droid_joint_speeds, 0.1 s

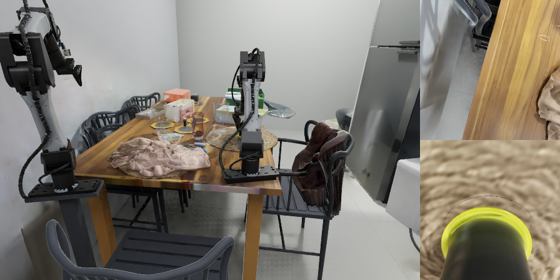R joints -14 122 96 -65 0 -23, 391 -405 55, -1 0 -100, 17 -99 -1, 77. L joints 12 76 98 -85 6 10, 271 347 314, 46 -1 -89, 0 -100 2, 93. Camera -727 -57 451, 92 -14 -37, -15 -99 0

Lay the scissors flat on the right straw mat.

[0.01, 0.00, 0.01, -0.01, 0.00, 0.01, 0.16, 0.00, 0.00, 0.00, 0.00, 0.00, 0.00, 0.00]
